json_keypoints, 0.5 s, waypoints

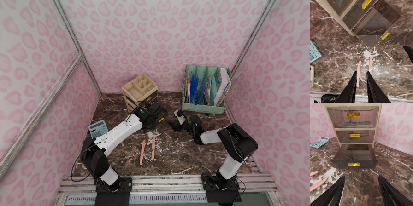R 373 -60 109, 66 70 -28, 73 -69 -2, 75. L 287 117 187, 40 7 -91, -3 -100 -9, 23. Camera -119 63 884, 64 0 -77, -1 -100 -1
{"right": {"points": [294.7, -144.3, 142.5, 338.9, -27.5, 109.5, 408.1, -93.0, 108.0]}, "left": {"points": [239.0, 108.2, 296.6, 286.0, 95.4, 184.8, 287.4, 138.6, 188.8]}}

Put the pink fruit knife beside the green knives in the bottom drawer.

{"right": {"points": [295.3, -144.0, 143.3, 339.5, -27.1, 110.6, 408.9, -92.8, 109.2]}, "left": {"points": [134.8, 81.7, 174.6, 177.7, 58.7, 62.8, 179.9, 102.0, 63.2]}}
